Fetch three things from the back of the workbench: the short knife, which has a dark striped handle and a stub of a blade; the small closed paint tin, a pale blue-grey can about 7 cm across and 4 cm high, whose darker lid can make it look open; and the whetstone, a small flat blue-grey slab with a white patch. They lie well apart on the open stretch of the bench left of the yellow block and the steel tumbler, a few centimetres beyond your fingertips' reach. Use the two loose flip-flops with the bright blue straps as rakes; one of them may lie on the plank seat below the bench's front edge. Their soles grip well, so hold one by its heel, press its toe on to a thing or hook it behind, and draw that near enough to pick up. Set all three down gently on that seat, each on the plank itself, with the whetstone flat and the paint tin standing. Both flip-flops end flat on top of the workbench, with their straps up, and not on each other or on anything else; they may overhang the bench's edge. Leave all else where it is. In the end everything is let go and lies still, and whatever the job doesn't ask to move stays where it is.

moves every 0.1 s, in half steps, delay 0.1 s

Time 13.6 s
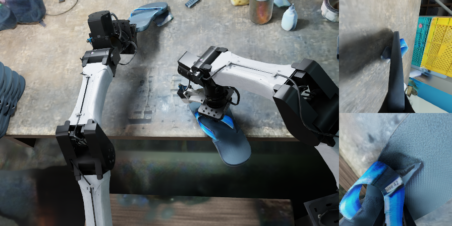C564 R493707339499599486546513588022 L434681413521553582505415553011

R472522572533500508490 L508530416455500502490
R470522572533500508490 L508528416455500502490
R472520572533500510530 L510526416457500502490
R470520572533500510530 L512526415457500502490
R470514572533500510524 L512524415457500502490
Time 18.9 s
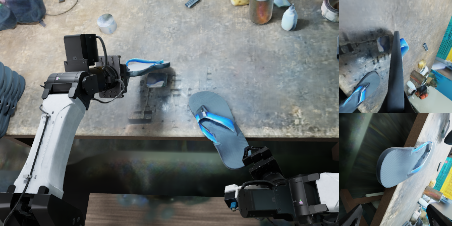C564 R515699302472568568463427558093 L437663360520578559508438578012

R455416512538502546500 L489346592577500500490
R454416518528508544500 L484352576573498500490
R453414522522510545500 L465356556573494502490
R454418518520510543500 L449350541577492500490
R454420518518510542500 L432340524583488501490
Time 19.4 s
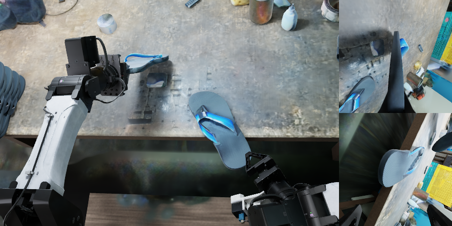C564 R516699300466559573460421546094 L435666362519575563507435576012

R458422518519510540500 L423324518589486503490
R461428515517510538500 L418332515589486503490
R465438514514510533500 L419338519589486505490
R470450511511508527500 L423350522588488507490
R478464508508506522500 L425356522588488508490
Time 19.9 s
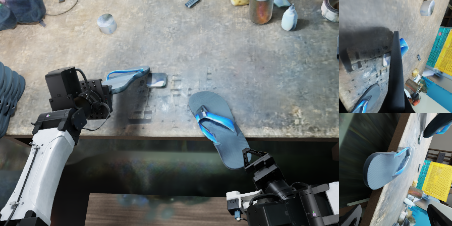C564 R512693302462551577470415542094 L421670351513570570498430571012

R487478506505504515500 L423368520586488510490
R493488503502502509500 L419378519583486514490
R496496499 L423386522577486514490
L425392522570484517490
L430390527564484518490
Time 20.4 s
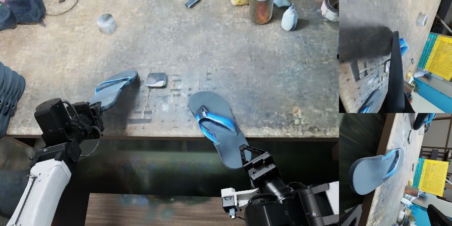C564 R510689303459545579478411540094 L412677343511560579491421561012

R500504498 L433392530557484519490
R500504498 L440384536553484520490
L446380539551484522490
R500504498 L447378541549484521490
L447378541549484521490
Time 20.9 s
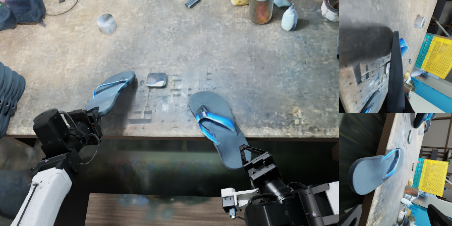C564 R510689302459545579478411539094 L410679341512556582489419557011

L447378541549484521490
L447376541549484521490
L456378540549488521490
L478382543548496517490
L500388545546506515490
